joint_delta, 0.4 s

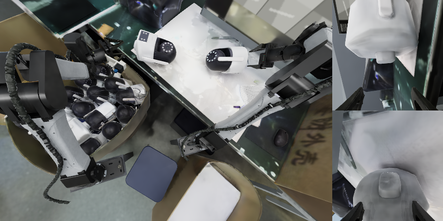R joints -58 129 115 -64 -31 41, 327 -593 112, 53 12 -84, -85 13 -52, 66. L joints -6 136 78 40 59 105, 525 30 73, 40 -90 -16, -8 14 -99, 68. Camera 56 -6 558, 23 -18 -96, -26 -96 12

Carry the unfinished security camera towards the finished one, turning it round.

R504591590444466462501 L500500500500500500501
